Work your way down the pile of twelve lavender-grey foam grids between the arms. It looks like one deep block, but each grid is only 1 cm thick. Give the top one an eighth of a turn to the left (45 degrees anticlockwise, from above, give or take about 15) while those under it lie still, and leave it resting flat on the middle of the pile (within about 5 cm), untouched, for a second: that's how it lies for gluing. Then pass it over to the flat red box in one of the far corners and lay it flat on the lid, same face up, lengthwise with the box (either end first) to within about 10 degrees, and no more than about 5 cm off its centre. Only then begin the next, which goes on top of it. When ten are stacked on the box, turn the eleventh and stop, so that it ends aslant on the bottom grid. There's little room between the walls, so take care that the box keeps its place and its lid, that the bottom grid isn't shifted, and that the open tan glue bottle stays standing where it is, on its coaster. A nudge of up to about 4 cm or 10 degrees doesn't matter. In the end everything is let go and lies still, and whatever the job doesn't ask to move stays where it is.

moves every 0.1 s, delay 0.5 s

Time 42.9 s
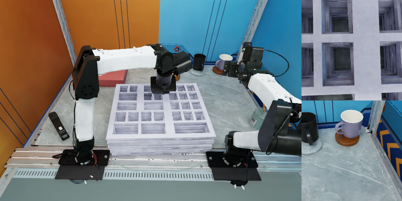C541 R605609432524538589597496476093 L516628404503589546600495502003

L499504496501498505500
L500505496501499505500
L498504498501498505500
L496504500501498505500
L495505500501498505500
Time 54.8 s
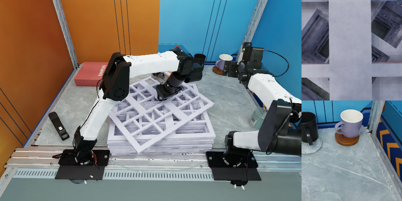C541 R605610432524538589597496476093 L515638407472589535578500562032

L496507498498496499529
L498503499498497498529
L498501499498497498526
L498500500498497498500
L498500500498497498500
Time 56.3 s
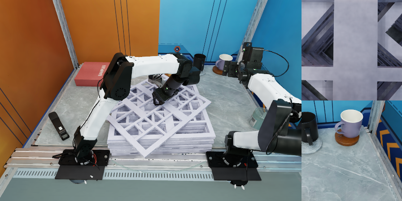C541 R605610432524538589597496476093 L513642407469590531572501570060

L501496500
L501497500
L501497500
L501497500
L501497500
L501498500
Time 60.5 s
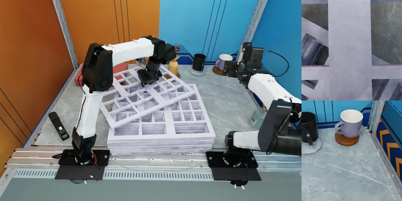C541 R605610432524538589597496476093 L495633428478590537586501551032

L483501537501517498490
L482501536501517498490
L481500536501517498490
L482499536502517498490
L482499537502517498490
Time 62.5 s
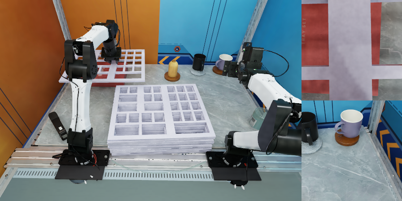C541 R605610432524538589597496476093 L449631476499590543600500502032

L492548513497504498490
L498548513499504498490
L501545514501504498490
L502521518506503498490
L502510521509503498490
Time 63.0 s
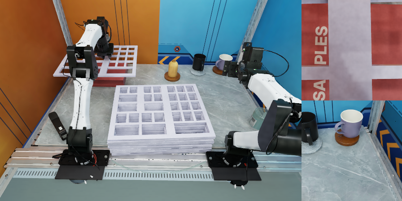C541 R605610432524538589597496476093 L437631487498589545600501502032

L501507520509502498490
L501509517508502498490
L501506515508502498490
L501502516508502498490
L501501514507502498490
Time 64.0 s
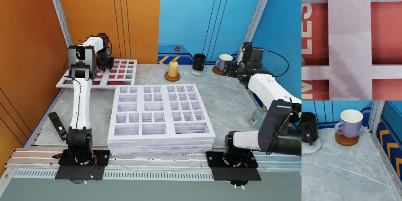C541 R605610432524538589597496476093 L436652487499592538600501500032

L501502507503502498526
L500501508503502498500
L500500508504502498500
L500501508503502499500
L500501506503501499500
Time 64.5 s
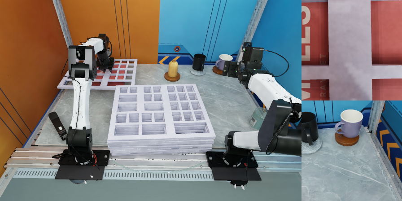C541 R605610432524538589597496476093 L436654489499591541600501500034

L500500505
L501501503
hold
hold
L499502499
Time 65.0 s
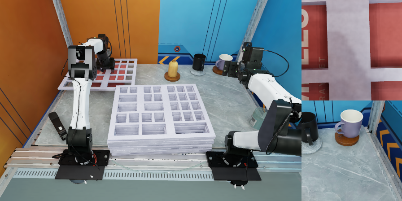C541 R605610432524538589597496476093 L436654489501591542600500498060

L499502499
L499502499
L500502499
L500502499
L500502499
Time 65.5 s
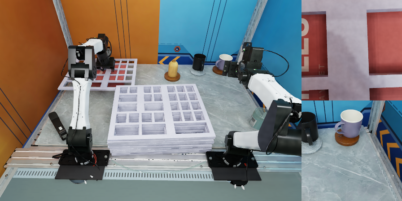C541 R605610432524538589597496476093 L436654491502590544600499498060

L500502499
L500502499
L500502499
L500502499
L500502499
L500502499
L500502499
L500502499
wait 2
L500492499
L500484499
L502464497
L505445498
L511445491501500500511
L516456481499499500511
L523479468495499500506
L531481463497499500500
L534478462
L533475467505498500500
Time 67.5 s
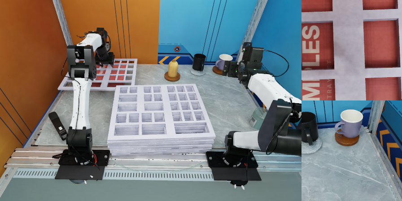C541 R605610432524538589597496476093 L436646491502590544600499498060

L531476473508497500500
L530480477508496499500
L530482477508496499500
L530483477508496499500
L530483476508496499500
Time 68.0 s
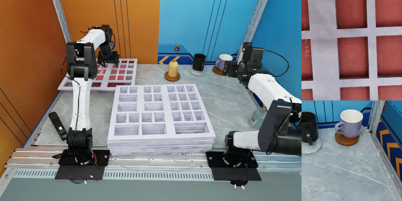C541 R605610432524538589597496476093 L445639478502593537600499497070

L530482476508496499500
L530482476507495499500
L530484475507495499500
L529485474507495499500
L528487473506495499500
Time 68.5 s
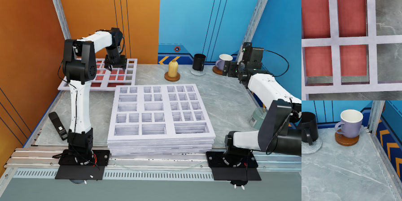C541 R605610432524538589597496476093 L457638464501592538600500497070

L528486473506495499500
L528486473506495499500
L527487472506495499500
L527488471505494499500
L526488470505494499500
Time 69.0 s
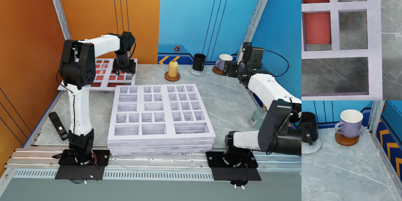C541 R605610432524538589597496476093 L469637453501592540600500498070

L525490469504494499500
L523491467504494500500
L522491467503494500500
L522491467503494500500
L521491467503494500500
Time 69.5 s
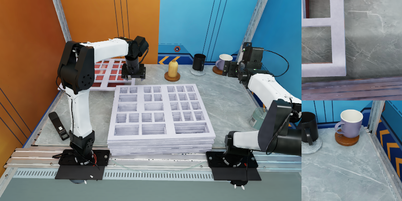C541 R605610432524538589597496476093 L481636441500591542600500498070

L521490468503494500500
L522490468504494500500
L523489469504494500500
L525489470504494500500
L526491472503495500500
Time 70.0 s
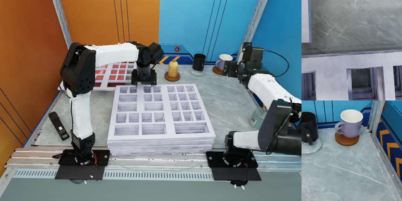C541 R605610432524538589597496476093 L495636427500590543600500500070

L524495472502495501500
L523497471502495502500
L523496470502495502500
L522495472503495502500
L518496475503496502500
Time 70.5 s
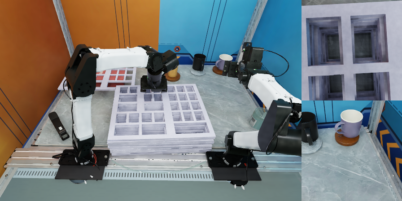C541 R605610432524538589597496476093 L507634413501590544600498501070

L509496486503496502500
L502502493503496502500
L500507497503496502500
L499512499503497502500
L498517500502498503500
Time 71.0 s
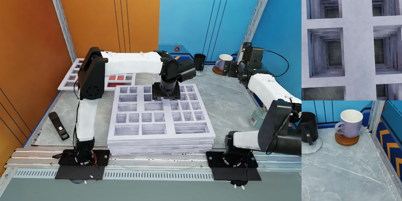C541 R605610432524538589597496476093 L518634402501590544600498501070

L499518500502499503500
L501514501503499502500
L501512501503499501500
L501509501503499501500
L501509501503499501490
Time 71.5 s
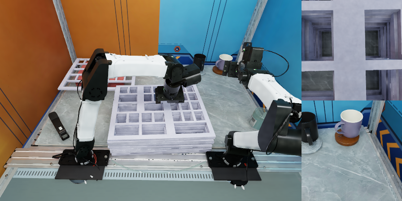C541 R605610432524538589597496476093 L521636397500590544600498504070

L501509501503499501490
L500509500503499502494
L500506500503500502500
L500503500503500502500
L499502500503500502500
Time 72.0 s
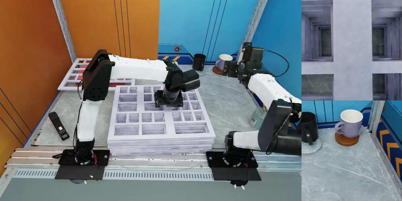C541 R605610432524538589597496476093 L521641397499590544600499505069

L499502500503500502500
L499502500502500503500
hold
hold
hold
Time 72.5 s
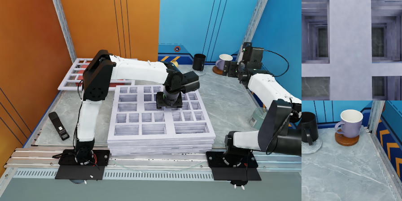C541 R605610432524538589597496476093 L521643397500590544600498505061

L499497500
L499497500
L500497500
L501497500
L502498500
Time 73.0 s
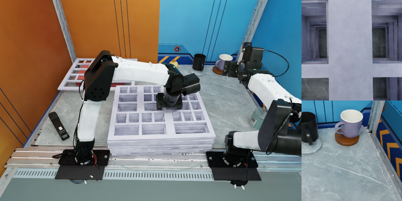C541 R605610432524538589597496476093 L521644397498589546600500505061

hold
hold
hold
hold
L500500500500500499460
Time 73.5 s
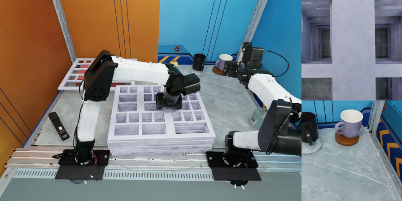C541 R605610432524538589597496476093 L521644397497589546600501505061

L500500500500500499460
L500500500500500499460
L500500500500500499469
L500500500500500499469
L500500500500500499469
hold
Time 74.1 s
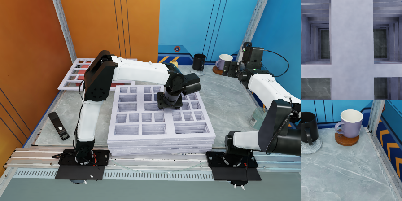C541 R605610432524538589597496476093 L521644397497589546600500505043

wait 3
L498493501500497500490
L497485502500495500490
L493480506500488499490
L490478510500482500490
L485485512500477501490
L480496515499474504490
L476503515499473506490
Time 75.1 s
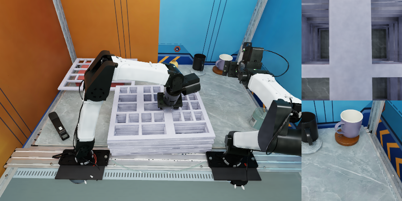C541 R605610432524538589597496476093 L521644397497589546600500505032

L475504515499473506490
L478501513500474505490
L480499512500474504490
L483501510500474504490
L484505508499473505490
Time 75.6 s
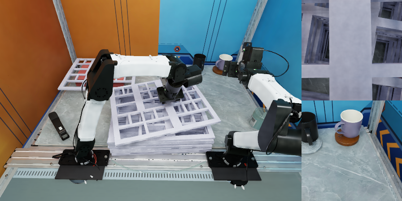C541 R605610432524538589597496476093 L521637400494589545597495523032

L484509505499478505490
L485511502498483505490
L486511500498488505490
L488509499497492505490
L490512499497494506490
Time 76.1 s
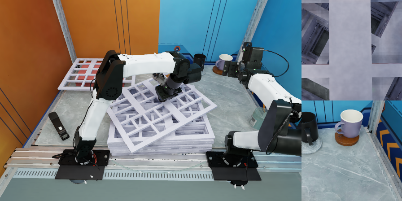C541 R605610432524538589597496476093 L517638406479589540583495555032

L490514499497496506490
L491514499497497505490
L491512499497497505529
L494509500497498504529
L495507501498498503526
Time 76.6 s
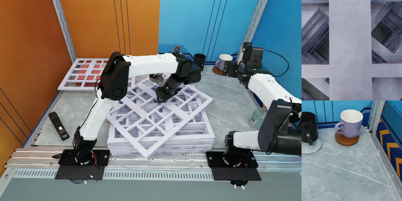C541 R605610432524538589597496476093 L515640407473589537573494568032

L495507501498498503500
L495507501498498503500
L495507500498498503500
L496506499498499503500
L497503498498502502500
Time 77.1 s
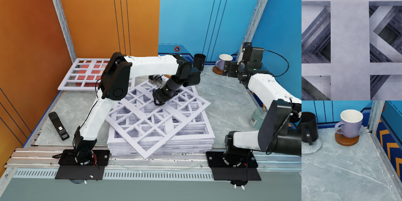C541 R605610432524538589597496476093 L514642407471589536572496569058

L498500498498504502500
L498499498499504502500
L499497499499504501500
L499497499500503500500
L499497499
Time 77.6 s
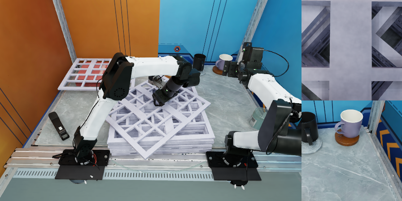C541 R605610432524538589597496476093 L514644407469589534571498570060

L500497499
L500496499
L500495499
L500496499
L500496499
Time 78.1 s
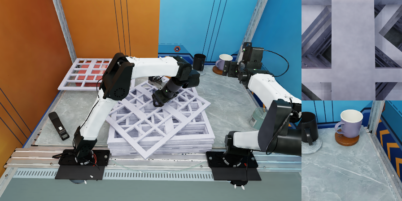C541 R605610432524538589597496476093 L513645407468589534572500569060

L500496499
L501497500
L501497500
L501497500
L501498500
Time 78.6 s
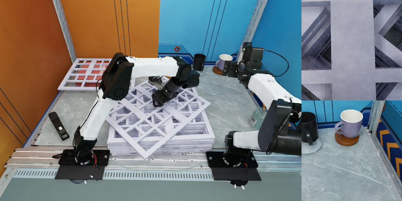C541 R605610432524538589597496476093 L513644407468589534573500568060

L501498501
hold
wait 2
L501499500500500500460
L501499500500500500460
L501499500500500500460
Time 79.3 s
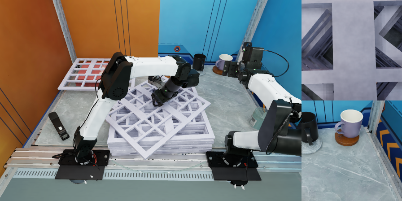C541 R605610432524538589597496476093 L512644407469589534574500568060

L501499501500500500469
L501499501500500500469
L501499500500500500469
L500492500
L499485500
L495479506500502501490
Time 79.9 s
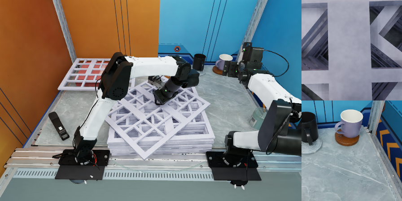C541 R605610432524538589597496476093 L512644407469589534574500568032

L490480511499504502490
L481488520499507504490
L475492530499509503490
L473494536500511502490
L475497538501513501490
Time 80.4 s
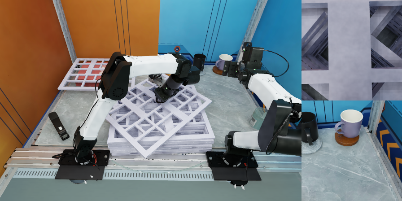C541 R605610432524538589597496476093 L514641407471589535574498568032

L479499539502514500490
L481501540502515500490
L481501541503515500490
L481500541503516500490
L481500540503516500490
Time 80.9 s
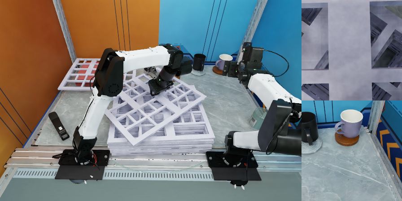C541 R605610432524538589597496476093 L506636415472589534578500563032

L481499540503516499490
L481500540503516498490
L481500539502516498490
L482500539502516498490
L482499539503516498490
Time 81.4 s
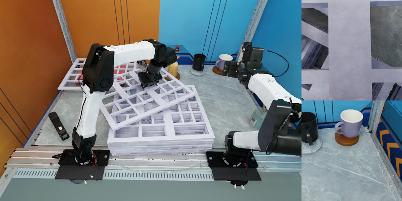C541 R605610432524538589597496476093 L495636428476590538586502551032

L481500538503516498490
L480499538503516498490
L480498538504516498490
L480497538504517498490
L480498539504517498490
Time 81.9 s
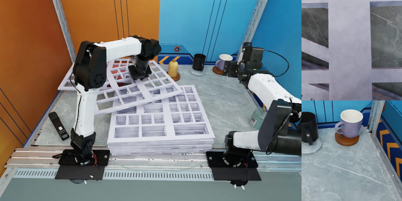C541 R605610432524538589597496476093 L485636440481590540592502539032

L480498539504517497490
L480498541504516497490
L481498544505516497490
L481501545505516498490
L480505544504516498490
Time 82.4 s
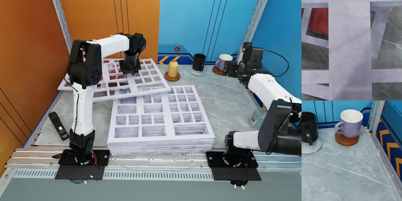C541 R605610432524538589597496476093 L472636453488590541597502524032

L479506544504514499490
L478504545504512498490
L476503545504510499490
L475504543503508499490
L473506541502506499490
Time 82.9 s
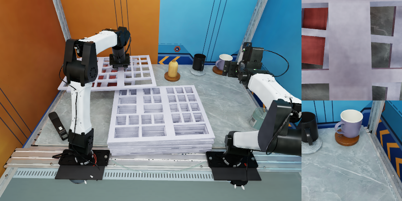C541 R605610432524538589597496476093 L460634464495591542600501509032

L472508539501504499490
L472512536501504499490
L472516534500503499490
L480527525500503499490
L488534519500503499490
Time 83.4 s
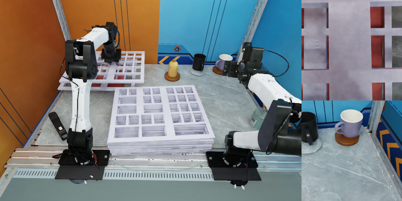C541 R605610432524538589597496476093 L450634477500590545600500501032

L495536513500503499490
L499531516503503499490
L499527518505502498490
L499525517505502498490
L499520517506502499490
